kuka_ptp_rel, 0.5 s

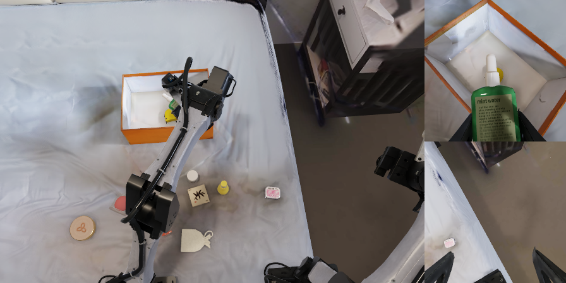R joints -43 78 99 -84 -6 -12, 220 -409 316, 41 -23 -88, -49 -87 0, 92. L joints -28 130 127 -71 -36 -69, 485 83 180, 49 41 -77, 70 -71 7, 47. Camera 49 26 954, 39 -3 -92, -7 -100 0

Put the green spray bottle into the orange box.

L: PTP_REL {A1 7.70, A2 6.53, A3 7.03, A4 3.33, A5 1.48, A6 7.77}
L: GRIP(3.1)
